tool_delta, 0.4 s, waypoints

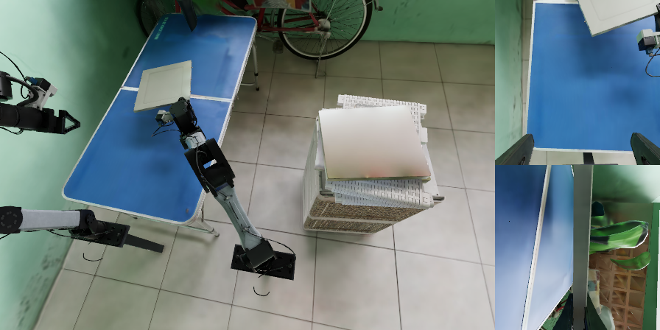R -339 750 676, -30 16 94, -7 -99 14, 10. L -622 558 440, 10 88 47, 98 -2 -18, 92. Camera 864, -8 90 44, 100 9 0

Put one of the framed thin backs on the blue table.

R614466483499503503490 L500500500500500500500
